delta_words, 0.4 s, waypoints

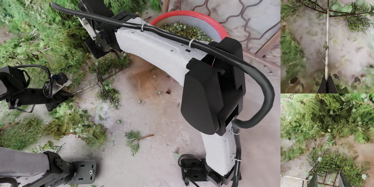R -160 411 380, -45 75 48, 73 1 68, 30. L -297 535 230, 54 77 35, 56 -2 -83, 3. Camera 567, 0 91 41, 100 0 0

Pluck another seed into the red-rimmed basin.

R left 36 down 67 near 9 tipnear 1 ccw 4 tipright 3 open 1 L right 0 tipaway 0 close 3
